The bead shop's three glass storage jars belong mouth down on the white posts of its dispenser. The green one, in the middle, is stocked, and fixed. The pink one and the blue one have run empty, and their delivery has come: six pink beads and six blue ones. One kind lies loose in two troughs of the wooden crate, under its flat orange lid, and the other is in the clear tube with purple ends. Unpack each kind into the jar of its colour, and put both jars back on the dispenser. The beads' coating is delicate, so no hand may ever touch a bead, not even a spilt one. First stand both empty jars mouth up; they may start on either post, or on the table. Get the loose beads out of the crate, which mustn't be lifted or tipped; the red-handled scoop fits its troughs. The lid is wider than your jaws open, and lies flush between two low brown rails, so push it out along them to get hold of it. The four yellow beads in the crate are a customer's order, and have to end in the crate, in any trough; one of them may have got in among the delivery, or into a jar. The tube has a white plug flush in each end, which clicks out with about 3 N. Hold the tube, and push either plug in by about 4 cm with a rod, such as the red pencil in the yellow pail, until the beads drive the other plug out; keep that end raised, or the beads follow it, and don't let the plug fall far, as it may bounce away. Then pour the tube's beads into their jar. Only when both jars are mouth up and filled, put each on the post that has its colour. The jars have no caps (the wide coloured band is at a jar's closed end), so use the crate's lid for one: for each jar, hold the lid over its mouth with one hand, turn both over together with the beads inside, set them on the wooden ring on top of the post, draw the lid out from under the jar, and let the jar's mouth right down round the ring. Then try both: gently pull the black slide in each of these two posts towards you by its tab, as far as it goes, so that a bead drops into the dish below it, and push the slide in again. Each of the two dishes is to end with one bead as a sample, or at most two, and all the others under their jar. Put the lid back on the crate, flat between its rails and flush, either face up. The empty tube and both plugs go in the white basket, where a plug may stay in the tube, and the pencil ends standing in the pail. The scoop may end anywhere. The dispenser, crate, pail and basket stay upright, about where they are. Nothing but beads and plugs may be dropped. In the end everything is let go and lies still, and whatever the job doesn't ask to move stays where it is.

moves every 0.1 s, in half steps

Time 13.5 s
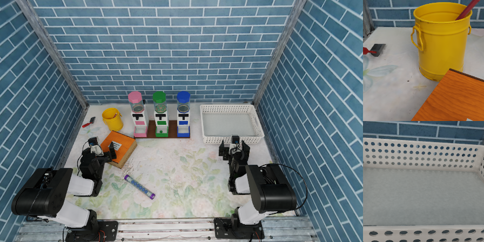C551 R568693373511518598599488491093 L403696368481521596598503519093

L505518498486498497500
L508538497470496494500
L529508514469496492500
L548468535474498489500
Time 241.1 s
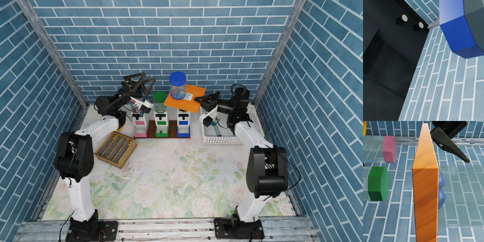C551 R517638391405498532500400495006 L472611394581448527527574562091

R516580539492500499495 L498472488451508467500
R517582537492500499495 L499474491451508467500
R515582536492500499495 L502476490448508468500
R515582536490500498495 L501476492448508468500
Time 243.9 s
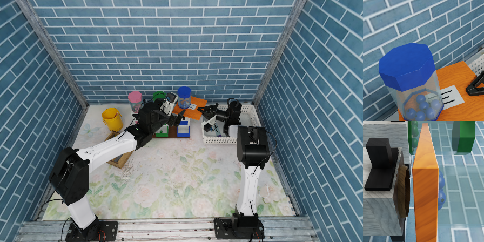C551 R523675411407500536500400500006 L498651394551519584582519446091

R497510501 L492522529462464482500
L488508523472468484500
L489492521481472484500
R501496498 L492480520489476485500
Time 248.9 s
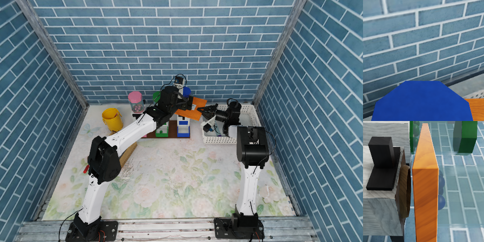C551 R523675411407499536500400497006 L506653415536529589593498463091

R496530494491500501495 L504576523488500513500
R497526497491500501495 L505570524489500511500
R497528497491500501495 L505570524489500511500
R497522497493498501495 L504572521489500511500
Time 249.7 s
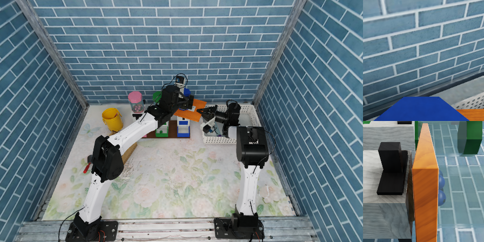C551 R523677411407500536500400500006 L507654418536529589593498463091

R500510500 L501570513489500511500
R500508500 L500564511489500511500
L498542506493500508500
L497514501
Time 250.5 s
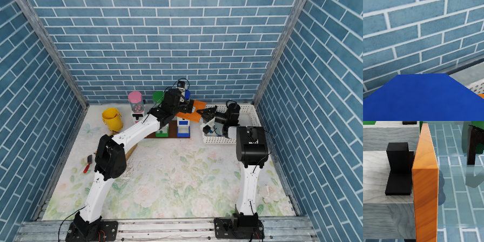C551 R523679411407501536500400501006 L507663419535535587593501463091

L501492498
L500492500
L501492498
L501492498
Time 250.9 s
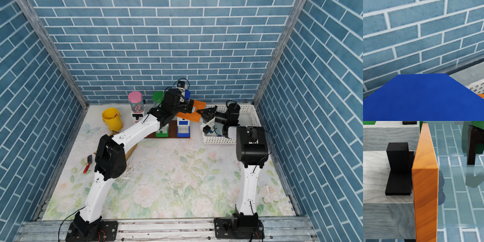C551 R523679411407501536500400501006 L507663419535535587593501463091

L500492500
L501492498
L501492498
L501492498
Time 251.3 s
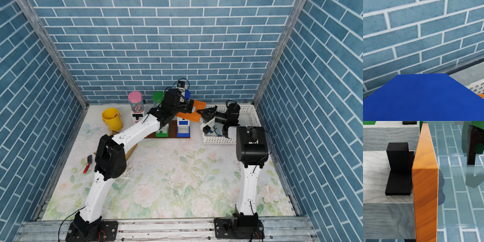C551 R523679411407501536500400501006 L507663419535535587593501463091

L501492498
L500492500
L500492500
L500492500
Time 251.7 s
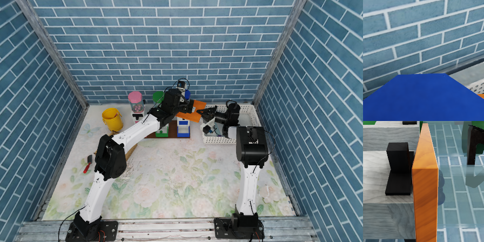C551 R523679411407501536500400501006 L507663419535535587593501463091

L500494500
L500492500
L500494500501500498460
L500494500501500498460
L500494500501500498468
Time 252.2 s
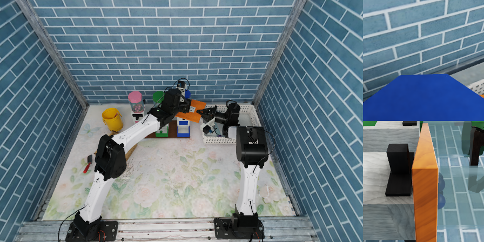C551 R523679410407501536500400501006 L507663419534535587593501463066

L501494498501500498477
L501494498501500498476
L500494500501500498476
L500496500
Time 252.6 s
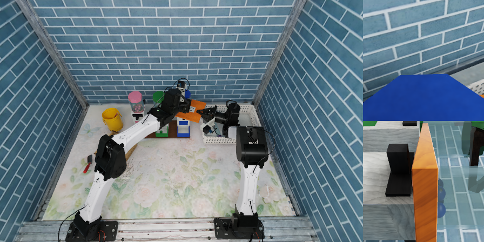C551 R523679410407501536500400501006 L507663419534535587593501463066

L503498499499500502490
R503498499
R506498496502500501495
R516498492
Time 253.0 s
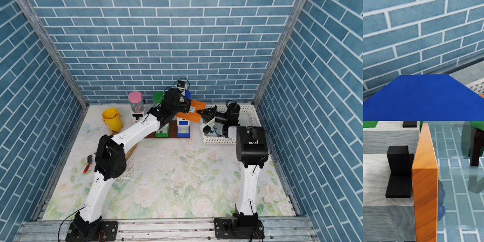C551 R522679410406501535500400501006 L507663419534536587593501463066

R526498489
R532500485
R541502484
R544500483
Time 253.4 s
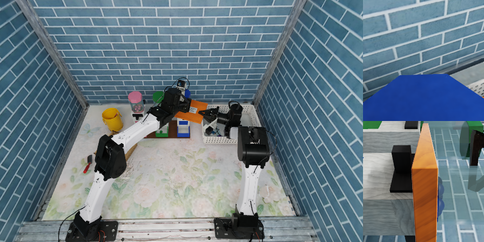C551 R526679409406500534500400499006 L507662419534536587593501463066

R542498481 L501504503
R542498481 L501504503
R545498479 L499506502
R545496479 L500508500
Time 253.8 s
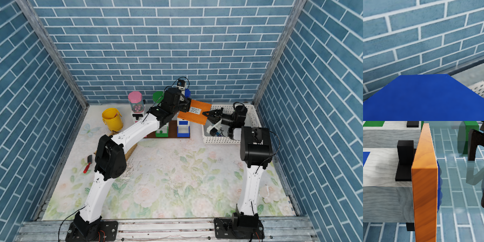C551 R531679407406499533500400498006 L507662419535535587593501463066

R546496478 L500510500
R544496477496502500495 L502510501
R545498475 L500508500
R552496474493500501495 L500510500
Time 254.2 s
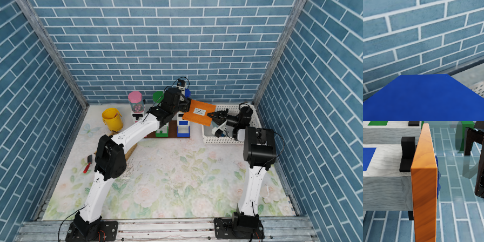C551 R537679405406500533500400498006 L507662419535535587593501463066

R558494470490500503495 L500508500
R562478469490502503495 L500510500
R560462470493504501495 L500510500
R540456475 L500508500
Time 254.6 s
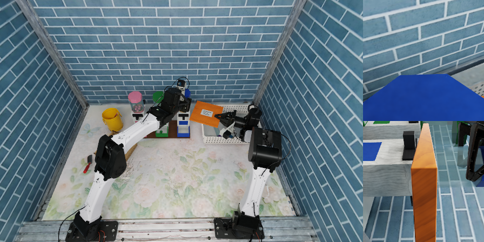C551 R547677402406500534501400501006 L507662419534535587593501463066

R528452479 L499508502
R522460483 L502506501
R521466485 L502504501
R524464488498504499495
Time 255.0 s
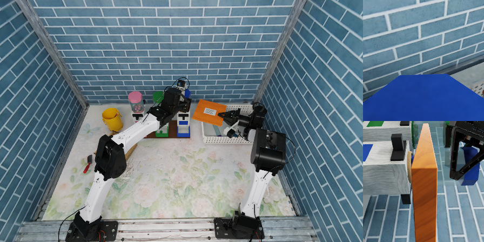C551 R549673400406500533501400502006 L507662419534536587593501463066

R522462489 L499504502
R516464492
R516468493
R515470495
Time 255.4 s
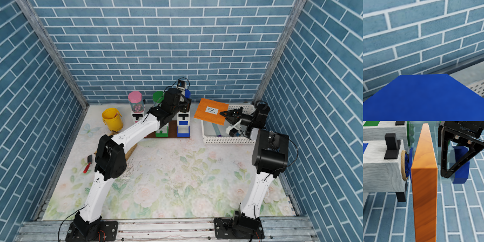C551 R551670400406500533501400502006 L507663419534536587593501463066

R517470494503506499495
R516466493504506500495
R514468493504504500495
R509474493
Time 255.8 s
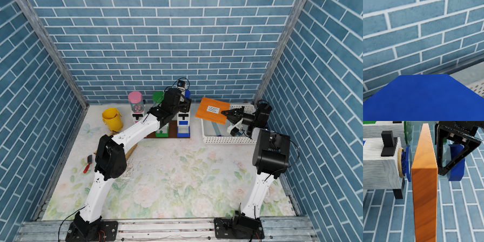C551 R552669400406500534500400501006 L507663419534536587593501463066

R509478495
R509480495
R508484497
R508486497
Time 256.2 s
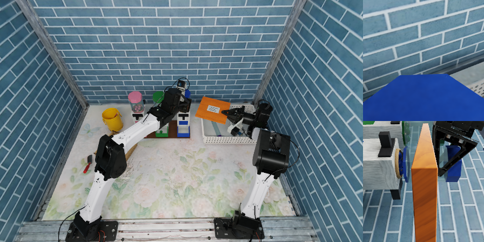C551 R553668400406500534501400501006 L507663419534536587593501463066

R506486496
R503488497
R501494498
hold
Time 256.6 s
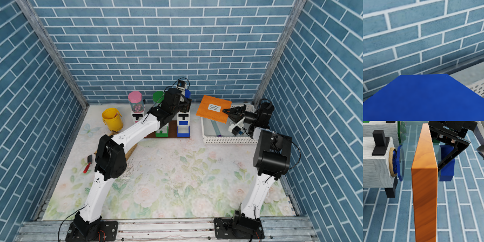C551 R553665399406500534500400499006 L507663419534536587593501463066

R500508500
R500508500
R500504500
hold
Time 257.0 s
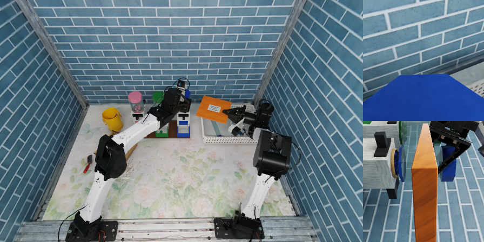C551 R553666399406500534500400500006 L507663419534536587593501463066

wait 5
L499502497
L499506497
L499510497
L500506500
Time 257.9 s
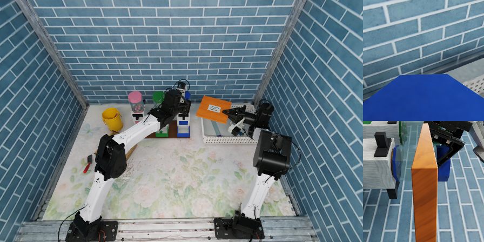C551 R553666399406500534500400500006 L507665419534537586593501463066

L502500501500500500490
L501496503
L501500503
L501504503
L503506503
L503506503
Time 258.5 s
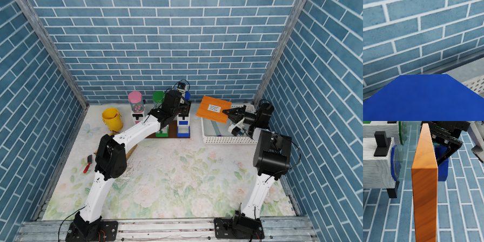C551 R553666399406500535500400500006 L507666419534537586593501463066

L501506503
L501506503
L501506503
L501506503
L501506503
L501506503
L502506501499500502527
L502506501499500502527
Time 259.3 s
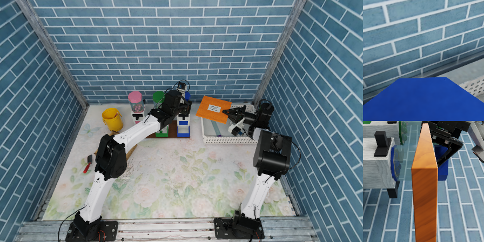C551 R553666399406500535501400501006 L507666419534537587593501463070

L502506501497500501522
L496510498494500504500
L497508497494500504500
L498504495
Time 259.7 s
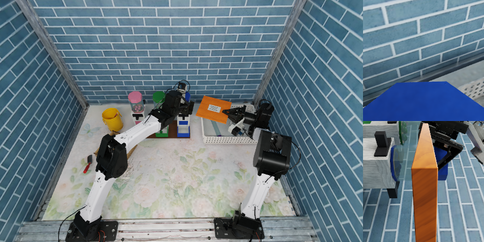C551 R553666399406500535501400501006 L507667420534535587593501463091

L498504495
R493500495507508499495 L491498485497498501500
R487498488512514496495 L488488478
R470502466512518496495 L478486452497500503500
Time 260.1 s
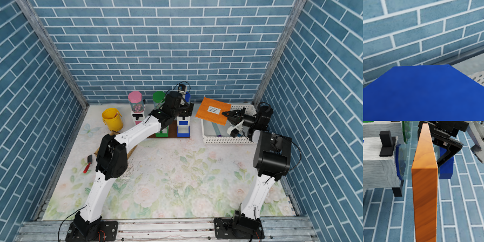C551 R553668398407500538501400502006 L507669419534539586593502463091

R455496451514516497495 L470464431497500503500
R452494448514514497495 L471436423500502500500
R444498447514510497495 L475406429504504500500
R444502447513512499495 L473408433504508502500
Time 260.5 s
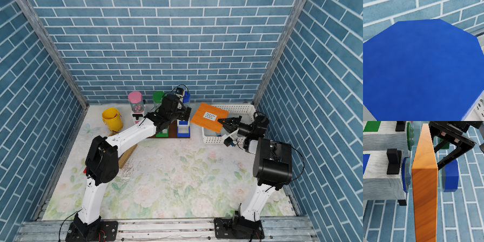C551 R547670388411500545500400501006 L503669410533544583592504461091

R444504442513512499495 L468424435499510508500
R458496461513508499495 L474454446497508507500
R459492462513506501495 L464458451494508509500
R456494459513508501495 L453458451494510510500
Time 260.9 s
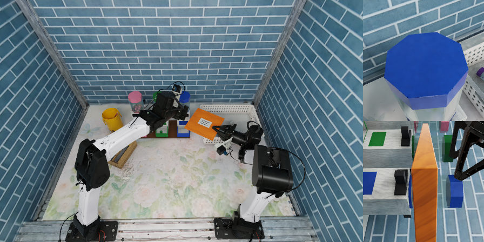C551 R540673380413500549500400500006 L499660404535545582591506459091

R444504441508506501495 L440450445493512512500
R455496456508504501495 L449448455497510507500
R458492461513504501495 L437458453494508509500
R456496459513504501495 L429478447492508510500
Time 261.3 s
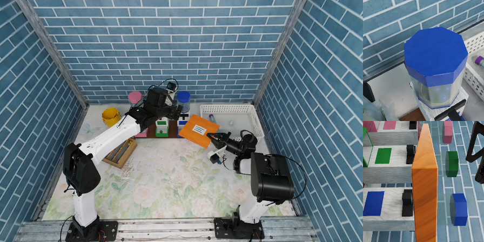C551 R533676371414500551500400500006 L493654398536548580588509454091

R443502444510502502495 L417494438488510514500
R456494459510500502495 L432490449491508511500
R455492467513498501495 L435484448493508508500
R450496469512498503495 L433488442491510507500
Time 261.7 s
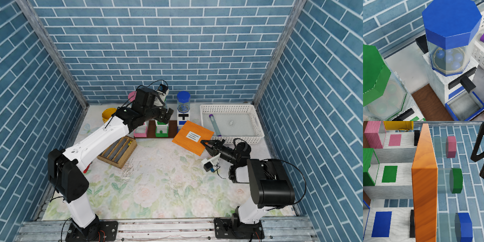C551 R524679362414500551501400501006 L482654391536556575586512450091

R434504456510494502495 L419498435487510510500
R448498464510494502495 L435492448491506507500
R446498478510494502495 L436490446491506507500
R436500487510494502495 L435496441491508507500
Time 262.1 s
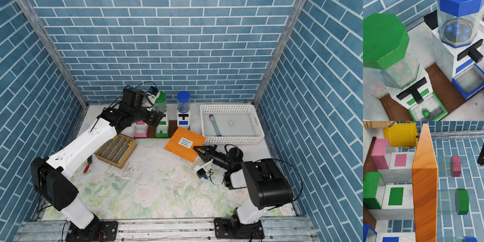C551 R517681356412500548501400502006 L473652386535560572585513448091

R418512484507490503495 L421504433487508510500
R439512490506492502495 L436498446491506507500
R442508504507496503495 L440494445491506505500
R432498513509496504495 L439500443490506504500
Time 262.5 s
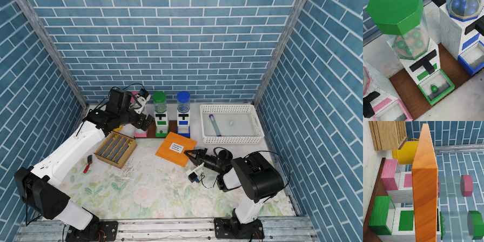C551 R505687353409502542499400505006 L461652379534565568583513446091

R412502514509492504495 L425506435487504505500
R431498511509494504495 L438502445490504503500
R435500517509498504495 L443502444491504501500
R430500519509498504495 L441508444491504501500
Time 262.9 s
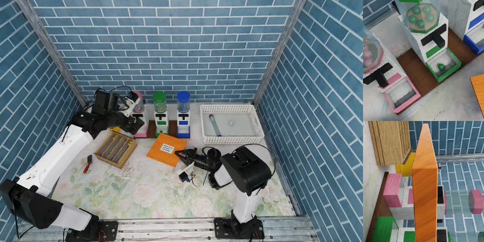C551 R495689354408504539498400505006 L452652374533568566583512446091

R412504520509496504495 L430514439488502502500
R431502515509498506495 L448508447491502501500
R433506516507500505495 L451512445492502499500
R429510516506502502495 L449522445492500499500
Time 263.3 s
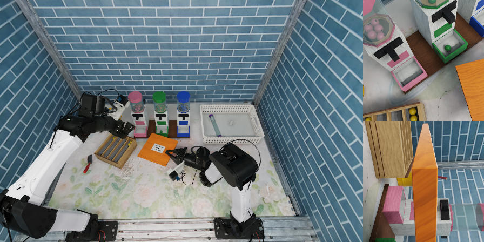C551 R484692356407504537498400505006 L442653369531571563584511447091

R410508519507500505495 L434532441489498500500
R429506514505500504495 L452520453492500499500
R431514515 L456524454493498497500
R427518514502504501495 L453532451491498496500
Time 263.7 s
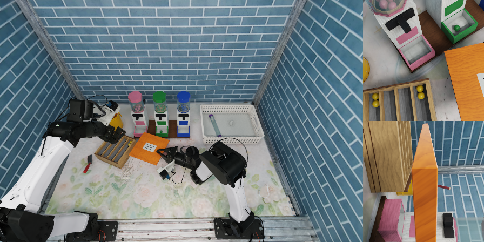C551 R471694358407503537498400504006 L431657363528574561586509450091

R410518515 L438544445489492495500
R429514510 L456530454493496497500
R431514511 L462530454493496495500
R426516511 L462534456494494493500
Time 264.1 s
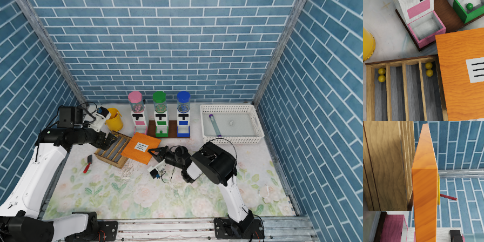C551 R462696360407504537497400504006 L423662359525576559589506454091

R407518510 L449544451491490494500
R426514502 L465532458493494495500
R435514501504502502495 L481522466496498494500
R442512504503504503495 L492516473
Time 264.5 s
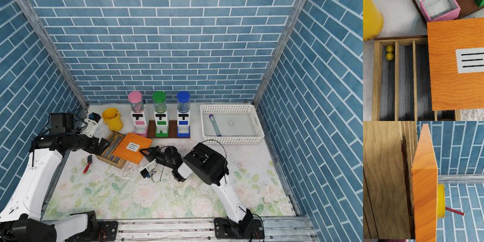C551 R449699362408504538497400504006 L415667354522578558592503460091

R439510506505504504495 L492516473498498495500
R442508500505502504495 L495514474
R451508497505500504495 L499512476
R461504499505500504495 L498510478
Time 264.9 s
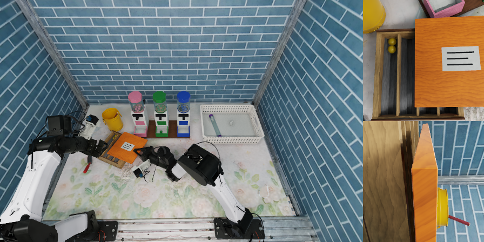C551 R443700362408504540497400503006 L413669353522579558592502462091

R467504497504500506495 L501508481
R467502495504498506495 L505504483
R466500493506498507495 L509504484
R466498493506496507495 L509504484
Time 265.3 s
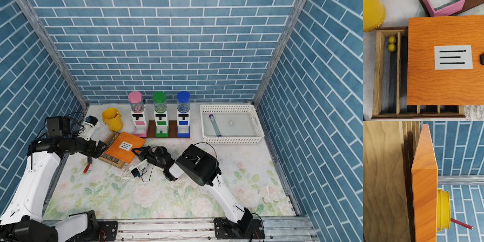C551 R440701363409504541497400503006 L412669352522579558592502461091

R466498493506496507495 L505502487
R471498492506496507495 L503502493
R476500490504498506495 L502504496
R480500490504498506495 L502504496
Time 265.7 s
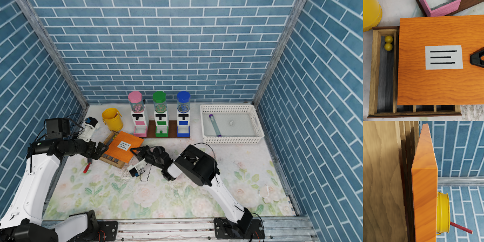C551 R437701364409504541497400502006 L413669351524578558592501461091

R483498489504496506495
R482498491504496506495
R482498491504496506495
R487496490504496506495
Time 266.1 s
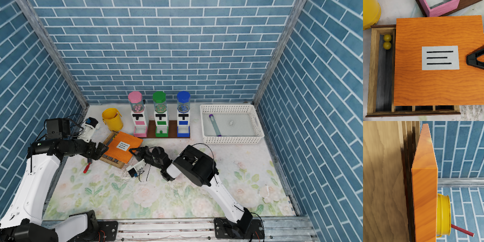C551 R436701363409503540497400502006 L413669350524578557592501461091

R491494490504498506495
R496494494
R498492499
R501492503
